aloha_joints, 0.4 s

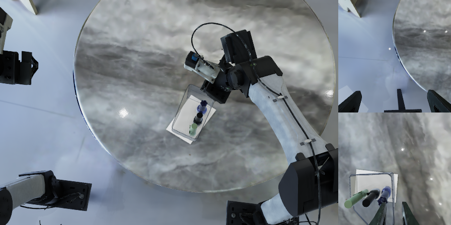R joints 24 100 82 -52 -19 -41, 340 -100 153, 16 43 -89, 93 -36 -1, 24. L joints 13 76 99 -85 7 12, 272 349 326, 48 -2 -88, -2 -100 0, 92. Camera 9 -34 957, 29 3 -96, 12 -99 0
[0.222, 1.332, 1.731, -1.480, 0.123, 0.212, 1.00, 0.418, 1.746, 1.429, -0.911, -0.329, -0.724, 0.26]

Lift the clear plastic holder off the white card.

[0.222, 1.332, 1.731, -1.480, 0.123, 0.212, 1.00, 0.434, 1.769, 1.455, -0.886, -0.361, -0.752, 0.26]
